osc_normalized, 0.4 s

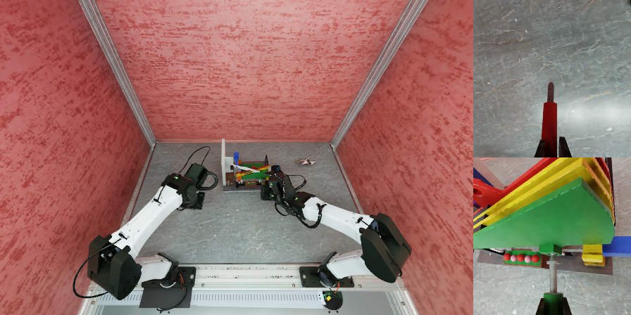R 330 -78 138, 69 32 -65, 15 -94 -30, 14. L 240 230 164, 28 12 -95, -11 -98 -15, 11. Camera -126 56 892, 64 -1 -77, 0 -100 1

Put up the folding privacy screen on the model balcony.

[0.059, 0.000, 0.022, 0.015, -0.009, -0.001, 1.00, 0.000, 0.000, 0.000, 0.000, 0.000, 0.000, 1.00]
